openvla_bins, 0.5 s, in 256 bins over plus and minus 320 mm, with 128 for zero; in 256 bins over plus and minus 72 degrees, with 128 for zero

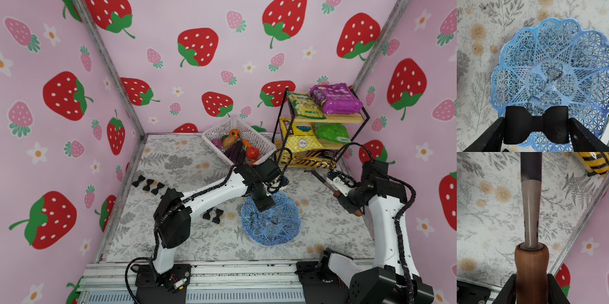R 439 182 756, 10 32 94, 82 -56 11, 30. L 143 192 797, 35 49 80, 36 72 -60, 64. Camera 885, 0 -63 -77

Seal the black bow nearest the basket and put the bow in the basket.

130 128 128 128 129 131 32 139 154 145 126 128 133 149
